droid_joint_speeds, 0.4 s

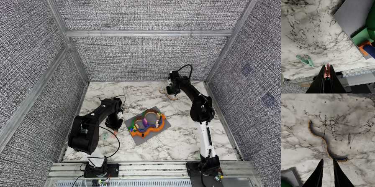R joints 13 141 129 -58 2 3, 545 -182 72, 34 5 -94, 15 -99 0, 22. L joints -13 96 63 -68 3 4, 231 241 66, -19 -1 -98, -29 -95 7, 12. Camera -127 75 880, 64 -1 -77, -1 -100 0

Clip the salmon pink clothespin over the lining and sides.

[0.00, 0.00, 0.00, 0.00, 0.00, 0.00, 0.76, 0.02, -0.33, -0.13, 0.25, 0.44, 0.25, 1.00]
